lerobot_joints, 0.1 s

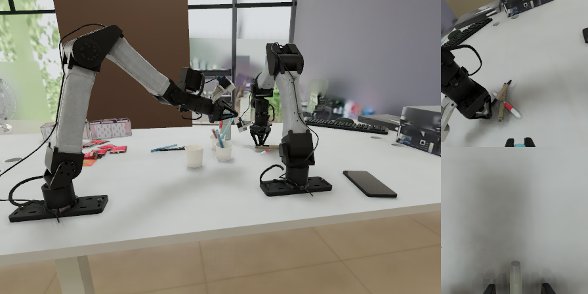R joints -4 120 87 -57 0 -50, 389 -340 16, -1 0 -100, 72 -70 0, 36. L joints -56 108 68 21 27 30, 240 -182 182, 10 -95 -29, -94 1 -35, 9. Camera -580 22 329, 94 -18 -31, -18 -98 0
{"right_j1.pos": -4.2, "right_j2.pos": 120.1, "right_j3.pos": 87.1, "right_j4.pos": -57.2, "right_j5.pos": 0.3, "right_j6.pos": -50.3, "right_grip.pos": 38, "left_j1.pos": -56.1, "left_j2.pos": 108.1, "left_j3.pos": 68.5, "left_j4.pos": 20.6, "left_j5.pos": 26.7, "left_j6.pos": 29.6, "left_grip.pos": 10}

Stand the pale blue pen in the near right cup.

{"right_j1.pos": -4.2, "right_j2.pos": 120.1, "right_j3.pos": 87.1, "right_j4.pos": -57.2, "right_j5.pos": 0.3, "right_j6.pos": -50.3, "right_grip.pos": 38, "left_j1.pos": -54.8, "left_j2.pos": 112.8, "left_j3.pos": 63.8, "left_j4.pos": 36.5, "left_j5.pos": 26.1, "left_j6.pos": 27.4, "left_grip.pos": 0}
